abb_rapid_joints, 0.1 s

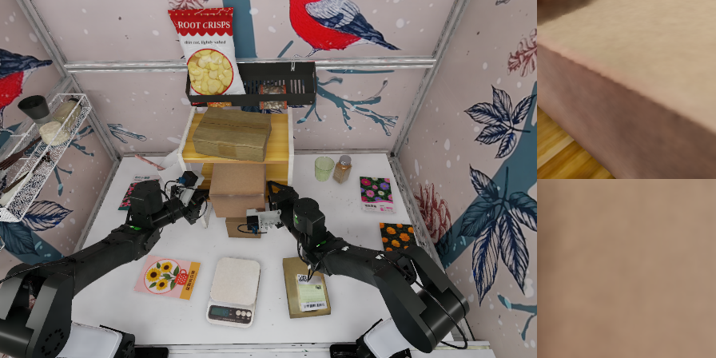R joints 34 86 38 42 4 -86, 380 -62 224, 86 49 -12, 13 1 99, 50. L joints -15 82 42 23 28 16, 388 119 214, 69 -67 -26, -72 -69 -13, 0. Camera -128 -56 876, 65 0 -76, -1 -100 -1
T_ROB_R: MoveAbsJ [34.5,86.5,37.8,42.2,4.1,-86.0], vmax, fine, tool0;
T_ROB_R: g_MoveTo 50.5;
T_ROB_L: MoveAbsJ [-14.9,81.8,42.1,22.6,28.0,15.9], vmax, fine, tool0;
T_ROB_L: g_MoveTo 0.0;

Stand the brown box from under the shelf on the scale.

T_ROB_R: MoveAbsJ [34.8,82.5,31.6,41.8,7.2,-83.7], vmax, fine, tool0;
T_ROB_R: g_MoveTo 51.4;
T_ROB_L: MoveAbsJ [-14.0,78.3,33.3,31.2,24.5,-5.0], vmax, fine, tool0;
